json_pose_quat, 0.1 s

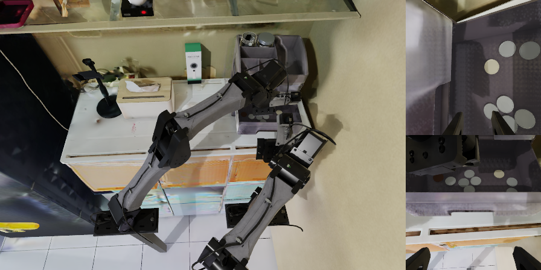R 183 -275 128, 78 -5 -63, -7 -100 0, 91. L 337 -286 128, 40 -49 -78, -88 3 -47, 31. Camera -178 -23 779, 52 -3 -85, -6 -100 0
{"right": {"position": [0.183, -0.275, 0.128], "rotation": [0.015, 0.901, -0.030, 0.432], "gripper": 0.091}, "left": {"position": [0.337, -0.286, 0.128], "rotation": [0.007, 0.610, -0.719, 0.333], "gripper": 0.031}}

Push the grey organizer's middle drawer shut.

{"right": {"gripper": 0.092}, "left": {"position": [0.322, -0.240, 0.158], "rotation": [0.003, 0.657, -0.691, 0.302]}}
